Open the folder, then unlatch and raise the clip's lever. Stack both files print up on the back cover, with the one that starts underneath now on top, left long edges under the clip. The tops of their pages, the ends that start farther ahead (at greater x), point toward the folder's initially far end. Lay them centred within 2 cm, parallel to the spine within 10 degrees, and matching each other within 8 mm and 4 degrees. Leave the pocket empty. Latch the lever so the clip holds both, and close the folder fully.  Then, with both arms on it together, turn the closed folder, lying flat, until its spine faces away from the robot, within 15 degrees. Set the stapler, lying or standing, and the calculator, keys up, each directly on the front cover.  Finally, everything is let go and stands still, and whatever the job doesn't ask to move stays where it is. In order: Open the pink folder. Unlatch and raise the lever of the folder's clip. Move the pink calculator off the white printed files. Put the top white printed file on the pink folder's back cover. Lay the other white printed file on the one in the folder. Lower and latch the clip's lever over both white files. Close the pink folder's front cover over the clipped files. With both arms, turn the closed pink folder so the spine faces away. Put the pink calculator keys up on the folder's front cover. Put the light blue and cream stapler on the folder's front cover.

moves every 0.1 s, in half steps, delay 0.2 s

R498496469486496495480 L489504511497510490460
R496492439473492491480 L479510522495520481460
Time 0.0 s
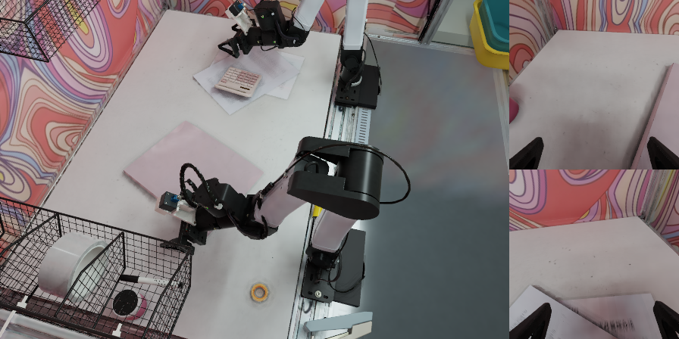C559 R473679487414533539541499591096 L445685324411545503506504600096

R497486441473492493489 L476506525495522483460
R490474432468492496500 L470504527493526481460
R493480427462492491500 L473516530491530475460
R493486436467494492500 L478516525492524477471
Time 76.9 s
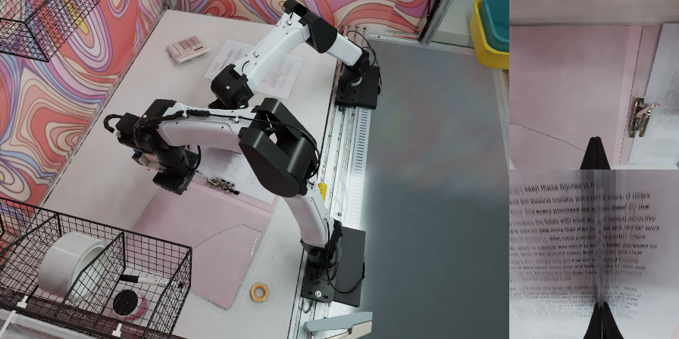C559 R486699386503600504541495591002 L455680346503600500542499591000

R500486500500500500539
R500482500500500500514
R503464505500500500507
R506448509
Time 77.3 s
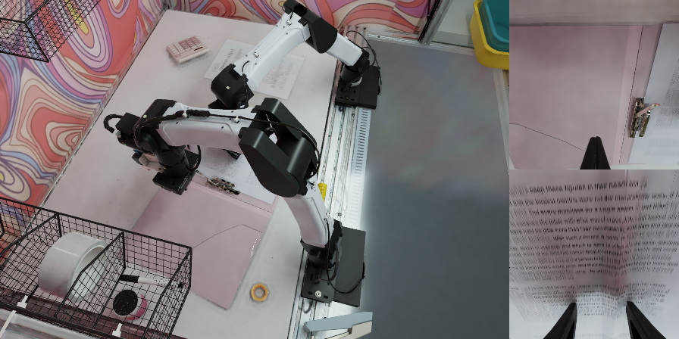C559 R486699386503600504541495591050 L455680346503600500542499591000

R511422541501500504500
R512396569500498508500
R512390590499498513500
R506396600500496515500
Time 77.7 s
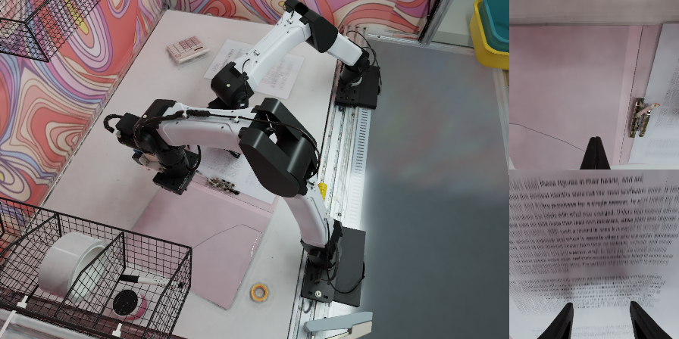C559 R488696387505600505541494591053 L455680346503600500542499591000

R500420599502496514500
R501444597504494514500
R503454596504492514500
R501452595502492514500
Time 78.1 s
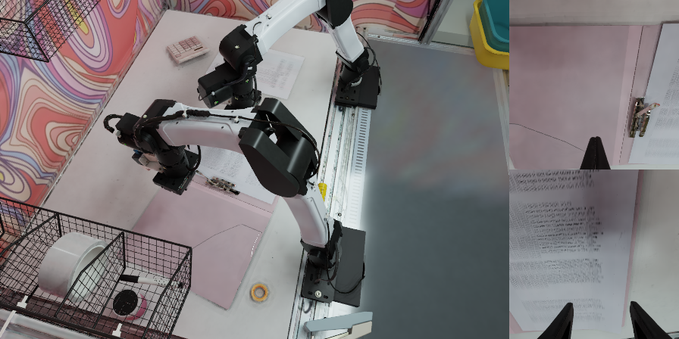C559 R491684401501600504542496591053 L455680346503600500542499591000

R496448594501492518500
R494450595501490518500
R498456594503490518500
R499458596504490515500
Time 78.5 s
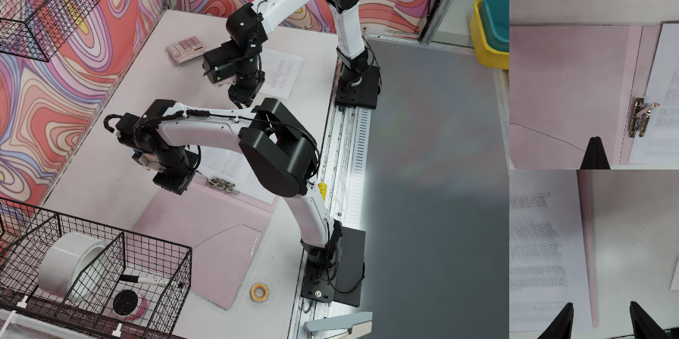C559 R493680415499600505542496591053 L455680346503600500542499591000

R499462596504490515500
R501462595504490515500
R501464597505490517500
R503466596505490517500
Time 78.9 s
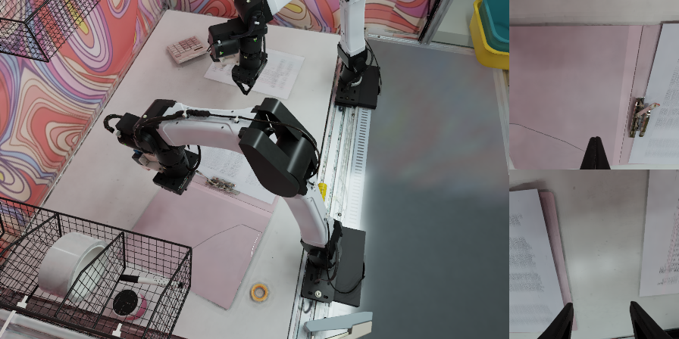C559 R494677429495600505541497591053 L455680346503600500542499591000

R503466595505490517500
R501468595504488515500
R501470595506488515500
R502472593506488515500
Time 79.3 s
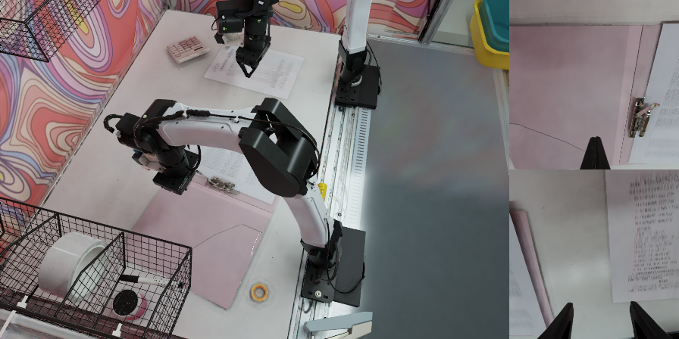C559 R495674444491599506541498591053 L455680346503600500542499591000

R504472592504488515500
R504472590504488515500
R504472584504488515500
R501476558504486514500
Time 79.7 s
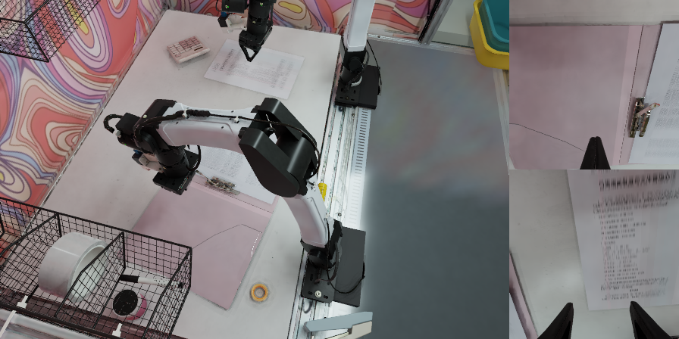C559 R496672459488599507541498591053 L455680346503600500542499591000

R500478546504486514500
R498480540502488514500
R500480539501490512500
R500478537501492512500
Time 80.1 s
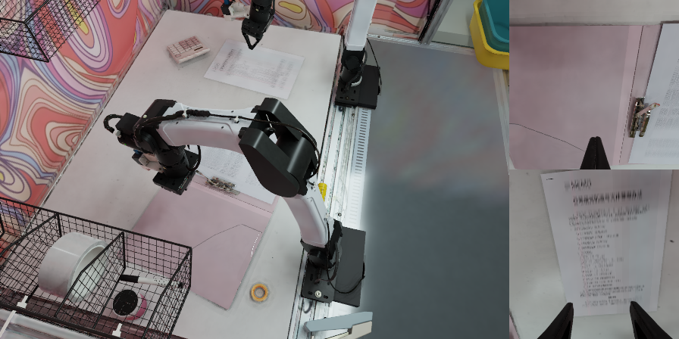C559 R497671469485599508539498592053 L455680346503600500542499591000

R498478532501492512500
R496478524501492512500
R497478521501492512500
R497476521501494512500
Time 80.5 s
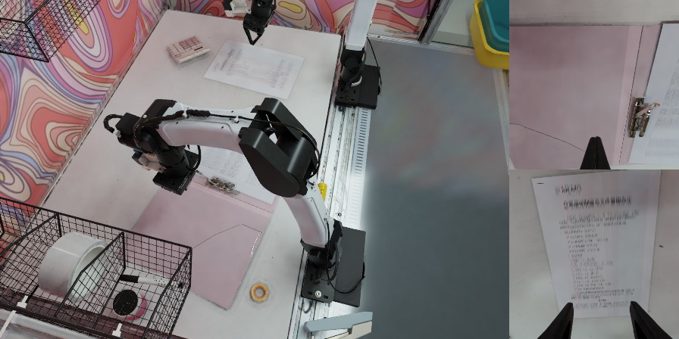C559 R498671474484598508538499593053 L455680346503600500542499591000

R497476521502494514500
R497476521502496514500
R495476514503494512500
R496480509503496512500
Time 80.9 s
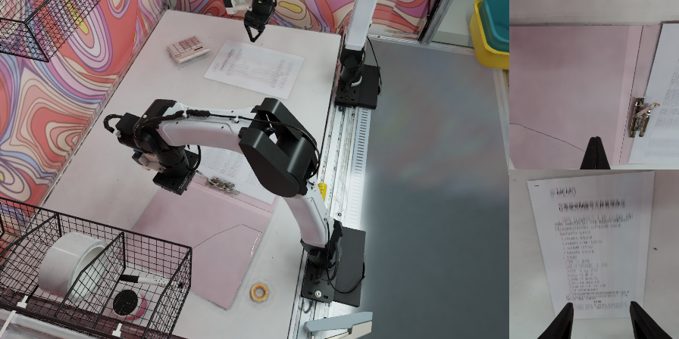C559 R498671477483598507537499593053 L455680346503600500542499591000

R495480505503496510500
R495482505503496510500
R497482505503496510500
R495480505503496510500
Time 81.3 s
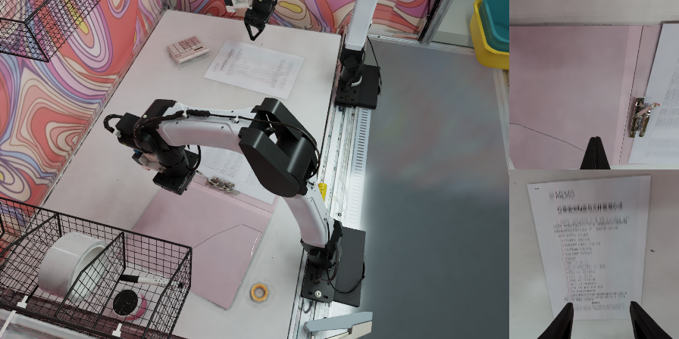C559 R498670478482598508536499593053 L455680346503600500542499591000

R497484505500498508500
R499490502500498506500
R498496501
hold
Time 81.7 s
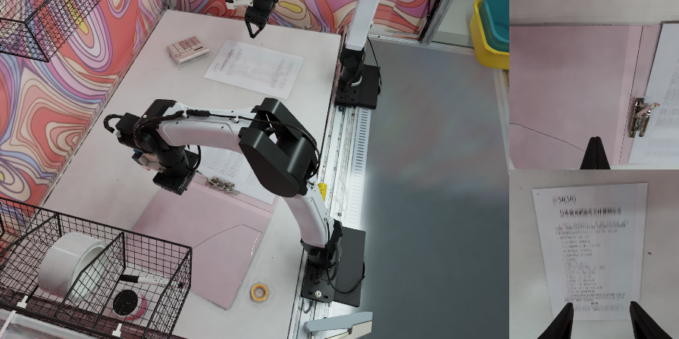C559 R498668479479597508535500594053 L455680346503600500542499591000

hold
hold
hold
R505530505497500490500
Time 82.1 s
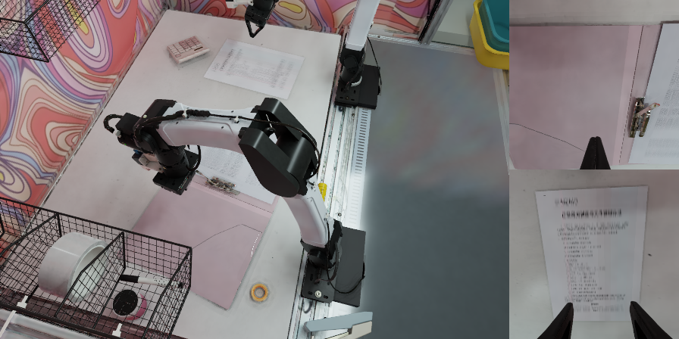C559 R497668479478597508534500594053 L455680346503600500542499591000

R509560510493500481500
R512588513490500472500
R507576511491500475500
R507578504491498475500
R505576503491498475500
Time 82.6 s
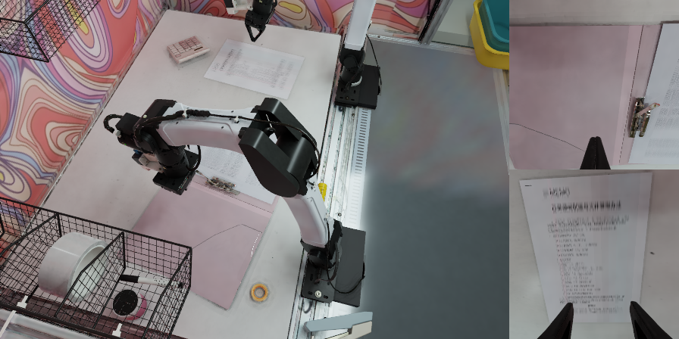C559 R499675480485599505535500594053 L455680346503600500542499591000

R507588504490498472500
R509576504491498473500
R508562500493498483500
R504550499496500493500
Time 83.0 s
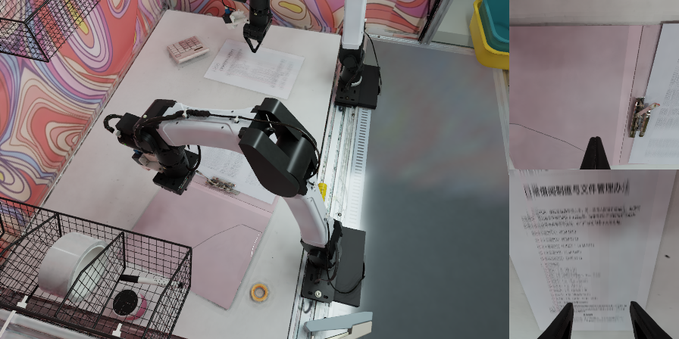C559 R499686481497600501534500594053 L455680346503600500542499591000

R505552497498500494500
R508550498498500492500
R506546498498500492500
R504540499498500492500
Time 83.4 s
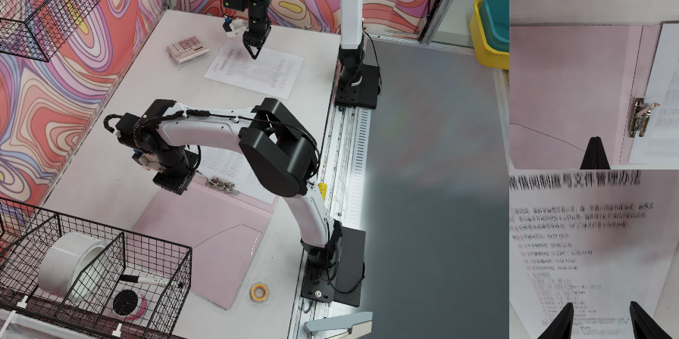C559 R500693481499600500534500594053 L455680346503600499542499591000

R508538498498500492500
R510534497498500492500
R515534496497500490500
R517532495497500488500
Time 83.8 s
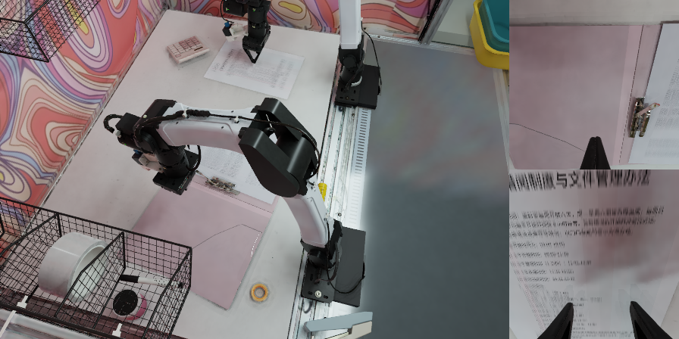C559 R499696481498600500534500594053 L455680346503600499542499591000

R521534494496500486500
R519530493496500486500
R517526495496500486500
R515520496497500488500
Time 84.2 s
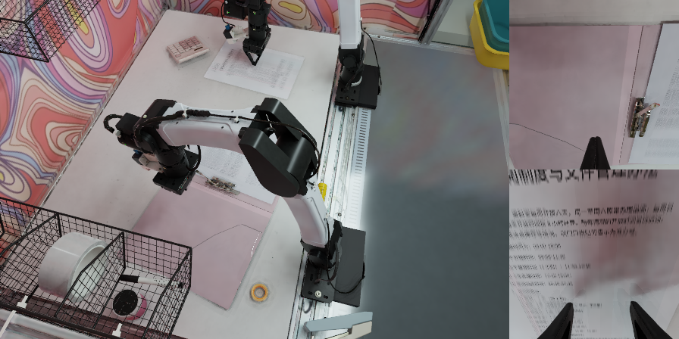C559 R499699481499600500534500594053 L455680346503600499542499591000

R515518496497500488500
R514516496497500490500
R514516496497500490500
R514514496497500490500
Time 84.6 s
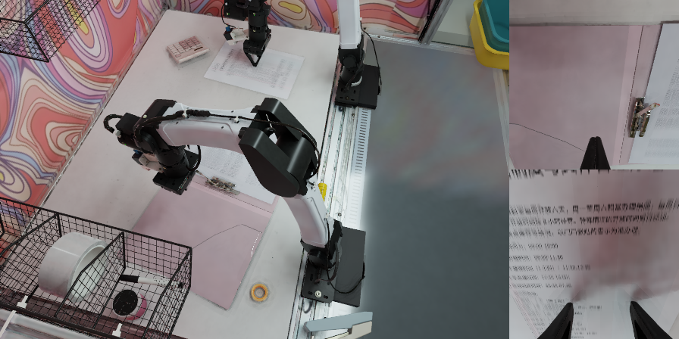C559 R500700481500600500534500594053 L455680346503600499542499591000

R512508497498500492500
R510506497
R508506498
R508506498
